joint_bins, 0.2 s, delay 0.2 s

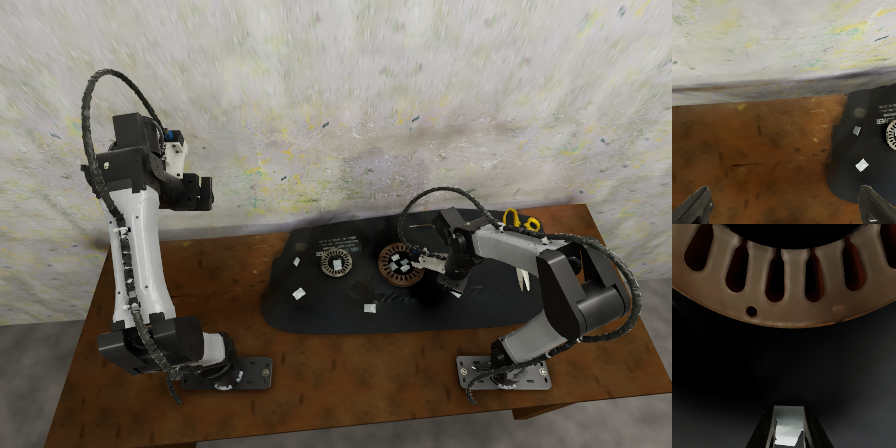R joints 23 88 44 -46 0 -39, 212 -219 16, 1 1 -100, 88 -48 0, 21. L joints 14 77 99 -85 5 12, 270 358 310, 47 2 -88, 1 -100 -1, 93. Camera -200 49 929, 55 1 -84, 0 -100 -2

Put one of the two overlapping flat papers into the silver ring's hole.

128 127 128 127 128 128 41 128 128 128 128 128 128 255
